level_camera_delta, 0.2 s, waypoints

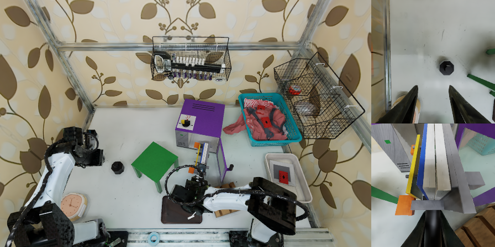R 49 836 362, 14 54 83, 97 8 -21, 20. L -401 760 416, 0 92 38, 100 -1 2, 55. Camera 907, -1 78 63, 100 1 0

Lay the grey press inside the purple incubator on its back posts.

R500509530498500500480 L500500500501501500501
